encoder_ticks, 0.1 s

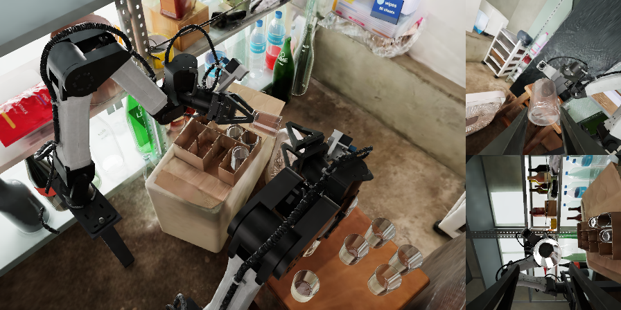R joints 2 115 51 60 -74 87, 404 -53 286, 23 97 -2, -3 -1 -100, 74. L joints -5 110 41 65 63 -38, 389 48 283, 38 -92 -3, -69 -30 66, 46. Camera -32 -327 960, 39 40 -83, 72 -69 0
2071,3353,2623,2732,1202,3043,74,1991,3295,2510,2789,2759,1617,46

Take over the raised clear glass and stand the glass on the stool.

2077,3362,2618,2772,1192,3082,75,1991,3287,2506,2807,2759,1621,0
